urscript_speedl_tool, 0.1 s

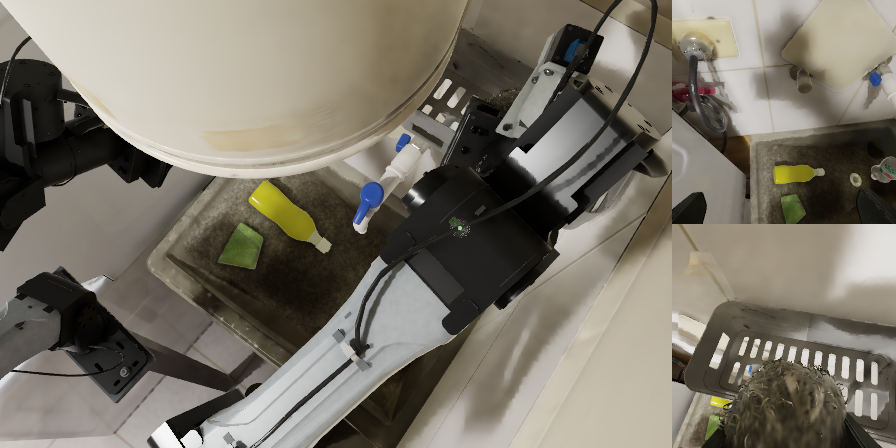R 164 491 260, 25 64 73, 92 7 -38, 57. L -212 641 359, 56 55 62, 74 1 -68, 92. Camera 1124, 0 95 32, 100 0 0

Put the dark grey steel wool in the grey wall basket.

speedl(in_tool([0.039, -0.051, 0.070, 0.19, -0.03, -0.08]), a=5) # right
rq_move(109) # right
speedl(in_tool([0.000, 0.000, 0.000, 0.00, 0.00, 0.00]), a=5) # left
rq_move(0) # left
